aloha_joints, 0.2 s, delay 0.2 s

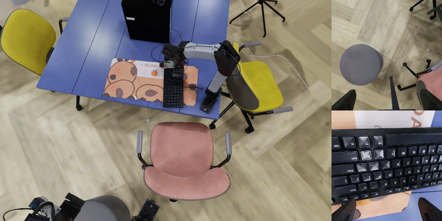R joints -2 87 57 -55 10 -31, 270 -440 70, 9 -18 -98, 46 -87 20, 89. L joints 12 78 97 -83 5 12, 279 443 296, 46 0 -89, -2 -100 -1, 92. Camera 9 154 1074, 18 -30 -94, -86 -51 0
[0.204, 1.355, 1.700, -1.447, 0.094, 0.207, 1.00, -0.039, 1.516, 1.001, -0.962, 0.179, -0.533, 0.97]

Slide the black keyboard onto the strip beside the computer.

[0.204, 1.355, 1.700, -1.447, 0.094, 0.207, 1.00, -0.006, 1.303, 0.822, -0.901, 0.046, -0.917, 0.96]
